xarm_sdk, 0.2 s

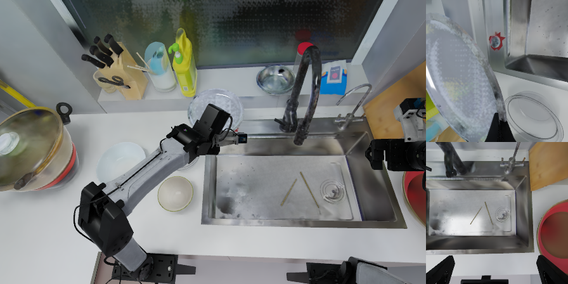R 269 -354 526, 47 -1 -88, 1 -100 2, 95. L 402 95 391, 60 -2 -80, -80 3 -60, 2. Camera -1 0 1068, 48 12 -87, 6 -99 -10
right.set_servo_cartesian([269.1, -354.3, 526.4, 178.9, -27.8, 1.1])
right.set_gripper_position(850)
left.set_servo_cartesian([401.9, 95.3, 390.6, -142.9, 0.3, -92.0])
left.set_gripper_position(21)

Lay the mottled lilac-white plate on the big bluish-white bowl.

left.set_servo_cartesian([376.5, 135.6, 399.2, -141.5, -1.2, -76.5])
left.set_gripper_position(0)
